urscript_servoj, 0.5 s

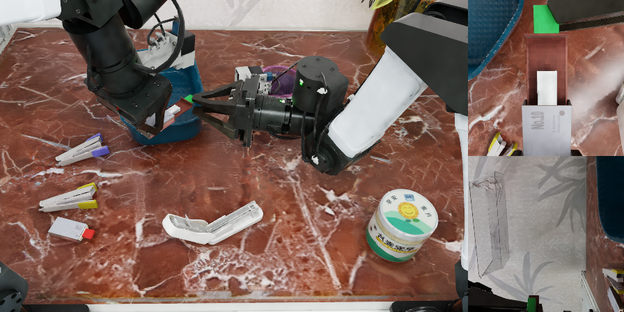R joints 36 120 44 75 -43 94, 309 62 141, 19 98 0, -7 2 -100, 22. L joints -34 84 72 -65 2 6, 246 134 165, 17 -16 -97, -65 -76 1, 31. Camera -164 24 571, 65 -2 -76, -1 -100 2
servoj([0.6265, 2.0891, 0.7676, 1.3115, -0.7466, 1.6365]) # right
rq_move(194) # right
servoj([-0.5914, 1.4629, 1.2600, -1.1330, 0.0332, 0.1068]) # left
rq_move(172) # left

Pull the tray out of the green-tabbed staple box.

servoj([0.4827, 1.9926, 0.7133, 1.1682, -1.0087, 1.2318]) # right
rq_move(171) # right
servoj([-0.5869, 1.6177, 1.3115, -1.2931, -0.0039, 0.1152]) # left
rq_move(180) # left
